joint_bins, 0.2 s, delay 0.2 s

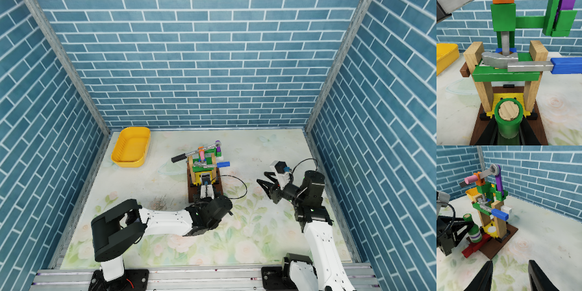R joints -9 51 32 -7 -52 -19, 285 -219 227, 68 68 -27, 70 -71 -2, 40. L joints -65 107 57 12 -67 -35, 315 -2 142, 96 11 -24, 11 -99 -1, 23. Camera -126 -45 914, 64 -1 -77, -2 -100 0

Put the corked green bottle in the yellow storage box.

128 128 128 128 128 128 115 134 102 124 102 135 127 0
